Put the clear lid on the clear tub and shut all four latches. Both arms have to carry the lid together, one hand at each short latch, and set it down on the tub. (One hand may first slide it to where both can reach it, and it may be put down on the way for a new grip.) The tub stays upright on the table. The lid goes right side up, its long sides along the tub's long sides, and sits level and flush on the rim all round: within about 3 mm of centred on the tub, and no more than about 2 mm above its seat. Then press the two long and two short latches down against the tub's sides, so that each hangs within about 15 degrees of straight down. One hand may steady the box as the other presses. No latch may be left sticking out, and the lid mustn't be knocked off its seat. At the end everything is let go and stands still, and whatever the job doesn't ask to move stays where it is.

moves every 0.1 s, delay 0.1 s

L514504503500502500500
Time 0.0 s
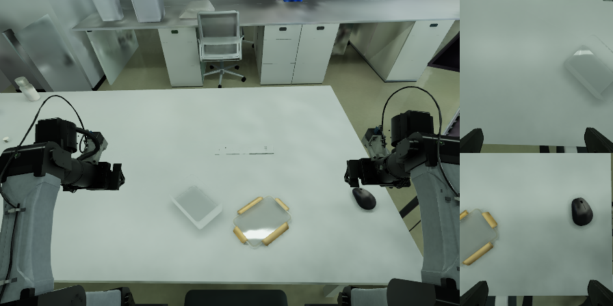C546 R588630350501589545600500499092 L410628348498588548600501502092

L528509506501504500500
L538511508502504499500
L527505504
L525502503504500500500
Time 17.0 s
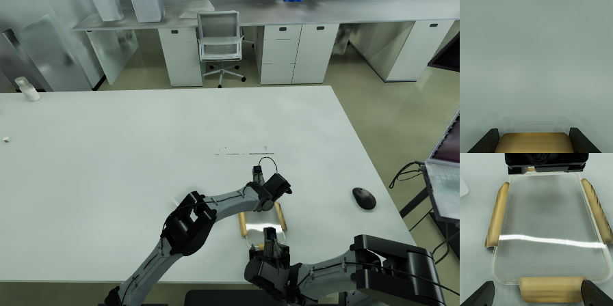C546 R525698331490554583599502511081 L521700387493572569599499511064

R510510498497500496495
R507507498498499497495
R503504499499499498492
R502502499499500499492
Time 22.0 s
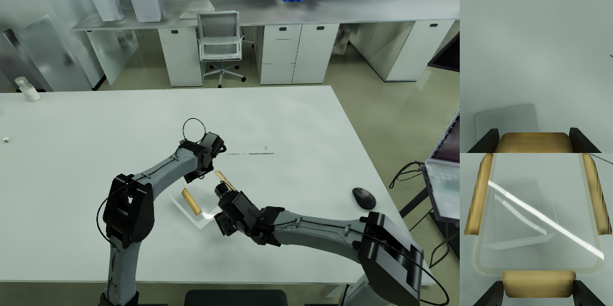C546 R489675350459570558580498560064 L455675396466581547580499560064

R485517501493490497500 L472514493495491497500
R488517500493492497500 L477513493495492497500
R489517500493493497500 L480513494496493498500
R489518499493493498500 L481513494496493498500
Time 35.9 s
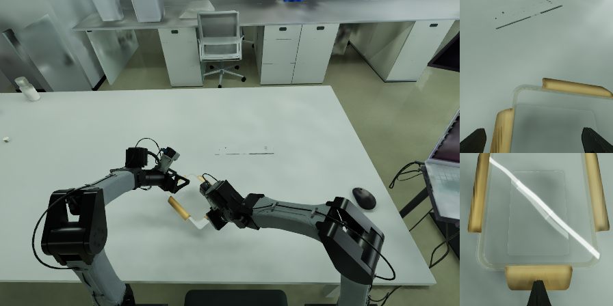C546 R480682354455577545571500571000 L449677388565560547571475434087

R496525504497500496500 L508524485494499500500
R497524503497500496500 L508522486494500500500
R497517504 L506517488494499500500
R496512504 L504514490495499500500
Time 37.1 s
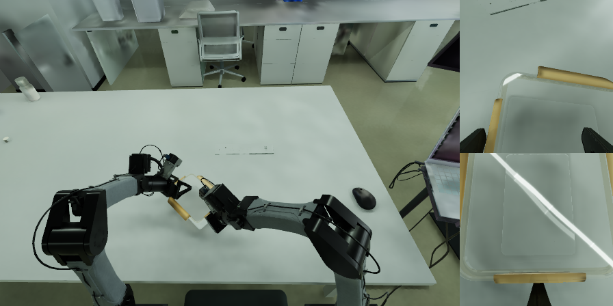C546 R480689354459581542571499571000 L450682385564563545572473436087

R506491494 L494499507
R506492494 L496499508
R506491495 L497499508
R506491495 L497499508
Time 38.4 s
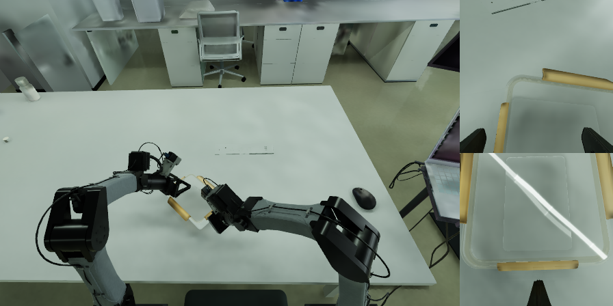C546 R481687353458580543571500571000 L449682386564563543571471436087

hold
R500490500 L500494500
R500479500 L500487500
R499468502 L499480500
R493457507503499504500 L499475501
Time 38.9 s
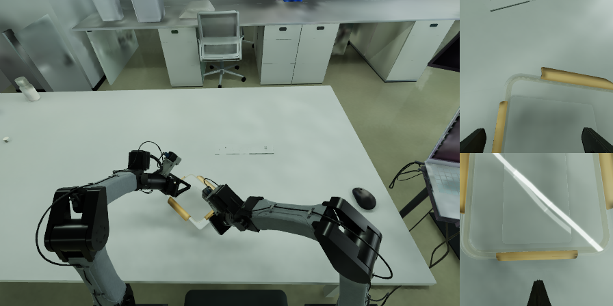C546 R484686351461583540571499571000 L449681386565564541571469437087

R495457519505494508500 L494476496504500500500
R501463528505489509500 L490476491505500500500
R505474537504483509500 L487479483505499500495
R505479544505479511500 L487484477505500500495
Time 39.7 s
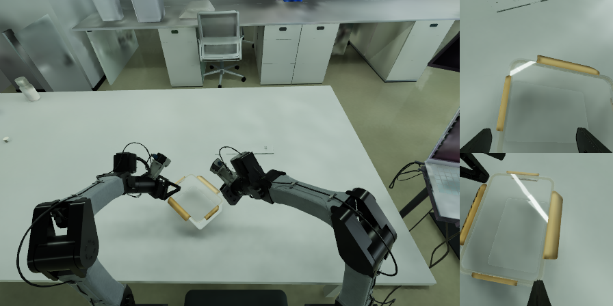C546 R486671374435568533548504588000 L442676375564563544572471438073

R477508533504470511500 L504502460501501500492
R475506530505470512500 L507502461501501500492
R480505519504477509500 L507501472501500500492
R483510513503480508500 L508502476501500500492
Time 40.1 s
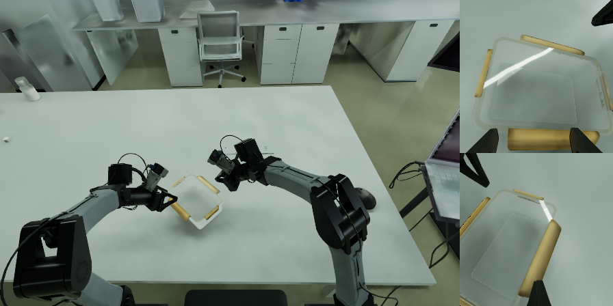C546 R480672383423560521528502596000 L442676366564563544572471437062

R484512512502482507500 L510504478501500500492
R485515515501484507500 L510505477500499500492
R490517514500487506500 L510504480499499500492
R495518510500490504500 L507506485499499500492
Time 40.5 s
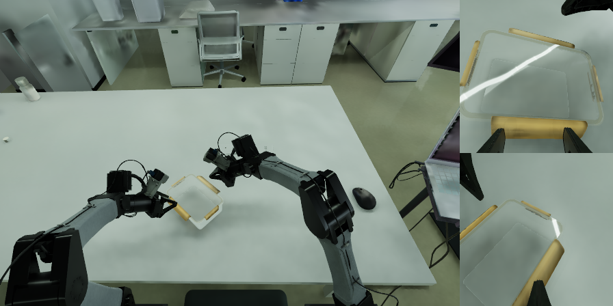C546 R475673386417555511514501599000 L444676361564562545571472436051

R498518506499493503500 L505508489499499500492
R500518505499495502500 L504510490498499500492
R500519507499496502500 L504510490498499500492
R500520508499497501500 L504510491498499500492
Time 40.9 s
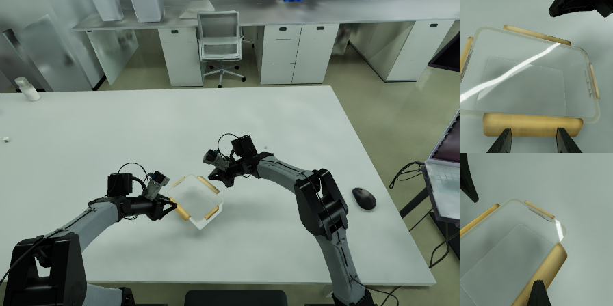C546 R474676386416553508509500600000 L445678360564562545572472436037

R501522508498497501500 L504510491498499500492
R501520508499498501500 L504509491498499500492
R502515508 L504509491498499500492
R502513507 L504508491498499500492
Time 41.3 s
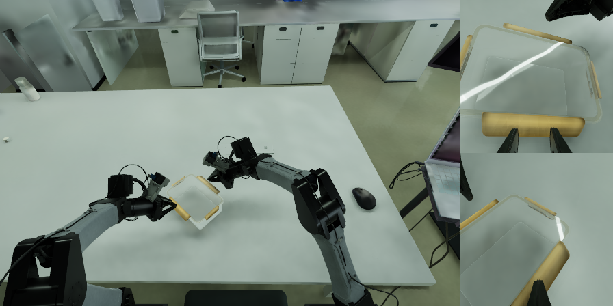C546 R473677386415553507509500600000 L445678360564561546572473436027

R503514506 L504507491497499500492
R503514506 L504507491497499500492
R503514506 L504506492498499501492
R503512506 L502504494499499501492
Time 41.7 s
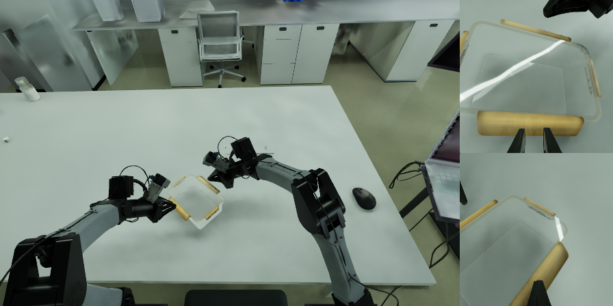C546 R474679387415553507508501600000 L446680358565562544571471436015

R501506505 L500501497500499501493
R499499502 L499499499500499501495
R498495501 L500500500500499500495
R499497500 L500500500500500500495
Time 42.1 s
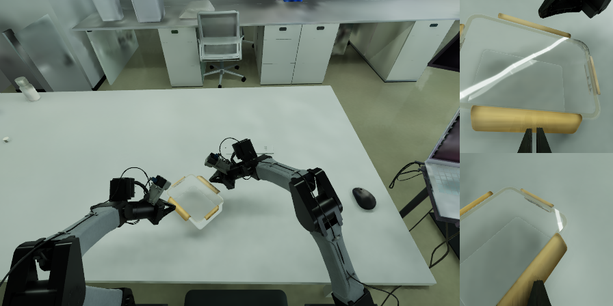C546 R474681388415553506507501600000 L446680358564563545572472437001

hold
hold
hold
R500505500 L501505500
R500510499 L502511500500500500506
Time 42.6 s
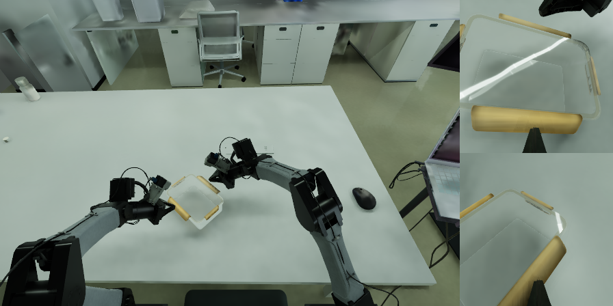C546 R474681388415552506507500600000 L446680358564562546572472437000

R501516499 L503516500
R502523496 L503519499
R502528493496500498500 L503520500497500500500
R502531491495500497500 L503520501496499500500
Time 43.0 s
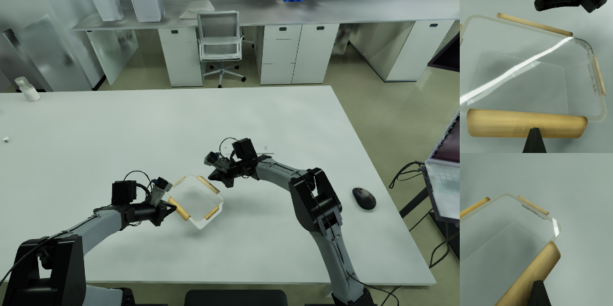C546 R473681389414550508507497600000 L447683358564561546572474436000

R500528488495500497500 L504517503496499500500
R498525486495500497500 L505515504496499500500
R499521487495500497500 L504513503497499500500
R500519489495500497500 L502511501497499500500
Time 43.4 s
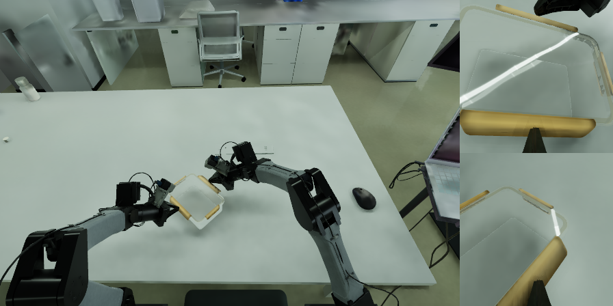C546 R473684389414550508507497600000 L448686360564562546572474436000

R500518489495500497500 L501509499497500500500
R500518489495500497500 L500508499
R500518489495500497500 L500507500
R500518489495500497500 L501507500
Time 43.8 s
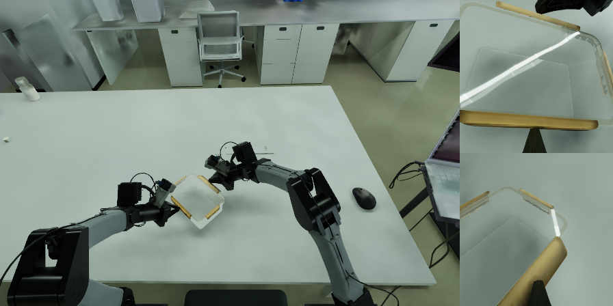C546 R474685389414550507507498600000 L448687360563562546572473437000

R499516490496500497500 L501504500
R500510495497500498500 L498500498
R502504500 L496498497
R504499503 L494497495
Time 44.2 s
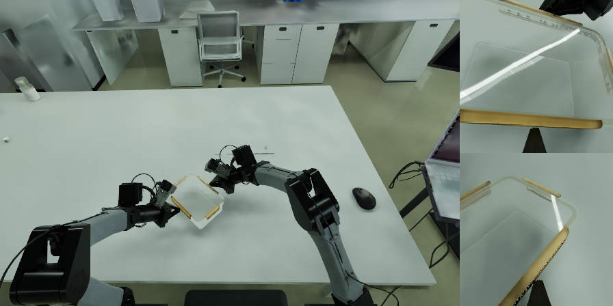C546 R474689387415552506507501600000 L448688359564563544572471437000

R505496505 L494495494
R506493508 L493493495
R504491509 L495492496503501499500
R502489508503500502500 L497492498503501499500
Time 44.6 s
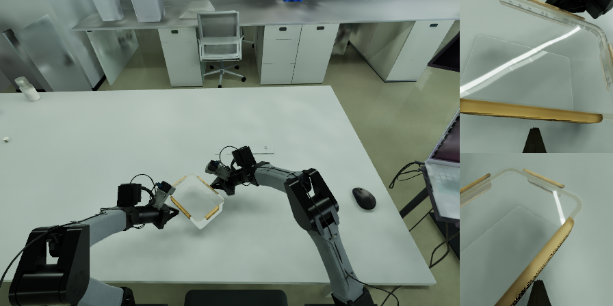C546 R475691386416554504507504600000 L447689358563564544573470438000

R502488509503500502500 L498494498503501499500
R502487509503500502500 L498494498503501499500
R502487509504500502500 L498494498503501499500
R502487509504500502500 L499493499503501499500
R502487509503500502500 L499494499
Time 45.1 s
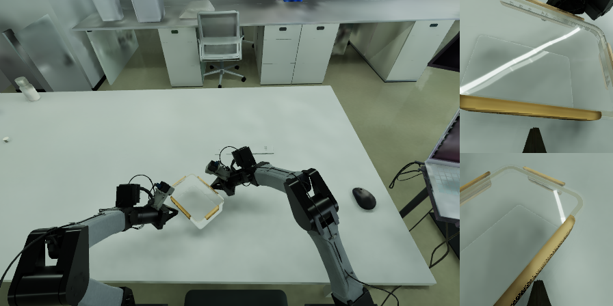C546 R474691386416554504507504600000 L447688358563563544573471438000

R502489508503500502500 L500496499
R502493505
R501497501
R500497500
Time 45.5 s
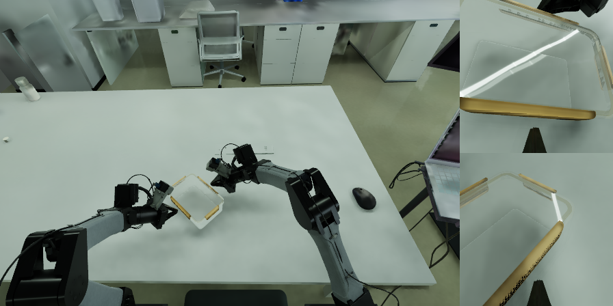C546 R475689388415553505507502600000 L447687358564562545572471437000

R499497500
R499498500
R499498500
R499498500
R499498500
R499498500
R500498500
R499498500
R499498500
R504480502500500500522 L496483496500500500522
R509463505500500500522 L492465491500500500522
R519450500502500501537 L489450491505500501536
R527440495505500503525 L488442495510501501525
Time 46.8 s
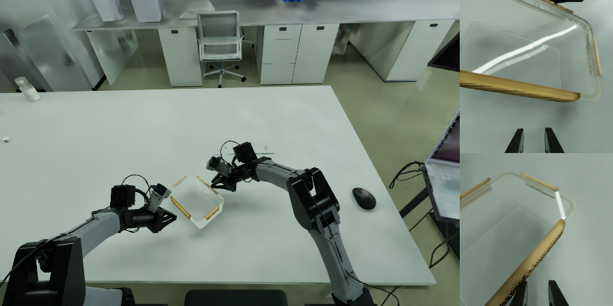C546 R477685388417555503507506600034 L444682351564566541573466441034

R535438485505500504536 L488447490509502501536
R540448474503499502525 L488453486508503501525
R528473478500499501512 L492466495508503501511
R515491486 L496477505509503501500
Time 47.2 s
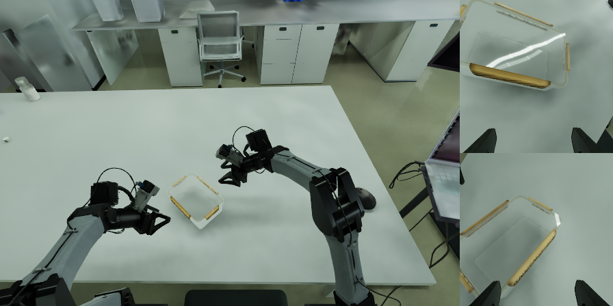C546 R488665384414551507508500600069 L440669344563564543573467440069

R506505491 L499486508507503501500
R505508492498499498500 L500490507504502501500
R505505493 L500490507504502501500
R504505493 L500490507504501500500
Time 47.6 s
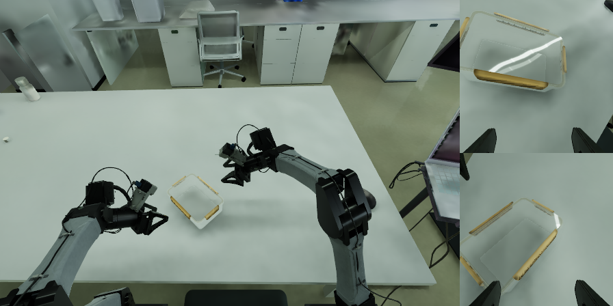C546 R488666383415552506507501600069 L440667345564563544573470438069

R504503495 L500492506
R503499497 L500496504
R502497498 L500497503
R501495500 L500499502
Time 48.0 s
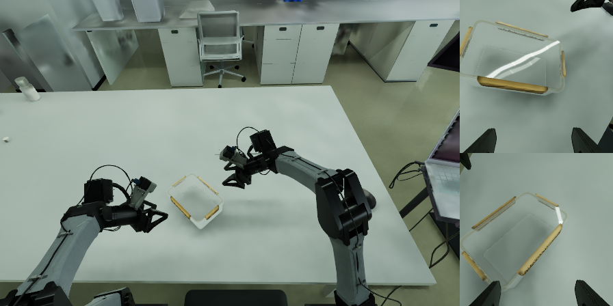C546 R489667382415553505507502600069 L440665346564562545572471437069

R501497500
hold
hold
hold
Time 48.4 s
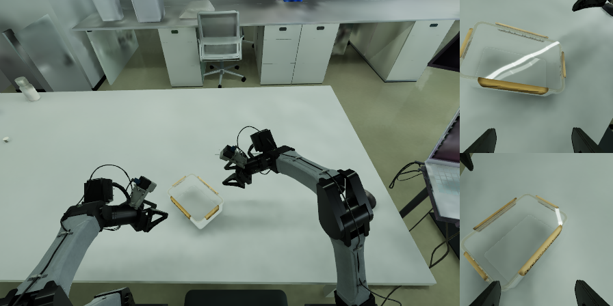C546 R489666382415552505507501600069 L440665346564562545572471437069

hold
hold
hold
hold
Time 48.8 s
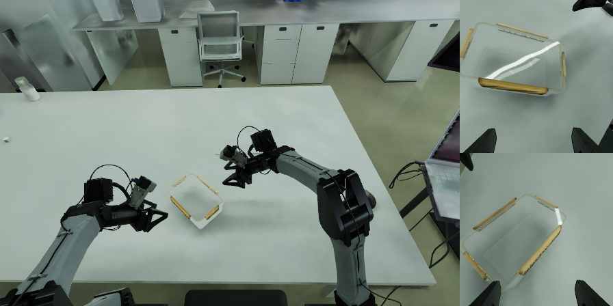C546 R489666382415552505507501600069 L440665346564562545572471437069

hold
hold
hold
hold
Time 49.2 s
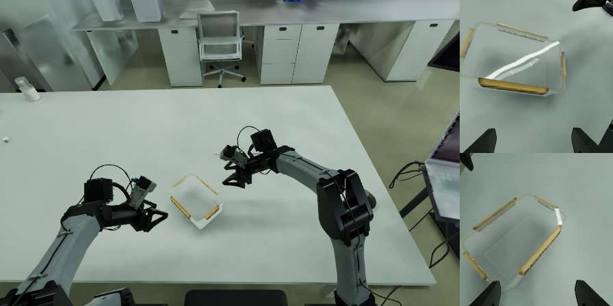C546 R489666382415552505507501600069 L440665346564562545572471437069

hold
hold
hold
hold
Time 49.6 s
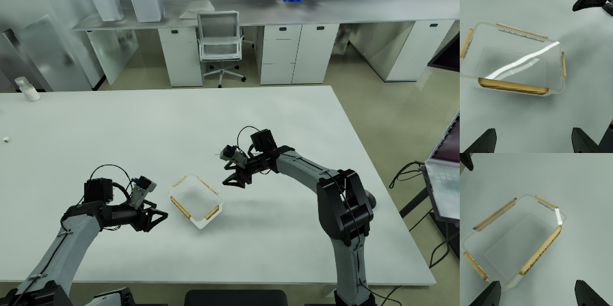C546 R489666382415552505507501600069 L440665346564562545572471437069

done
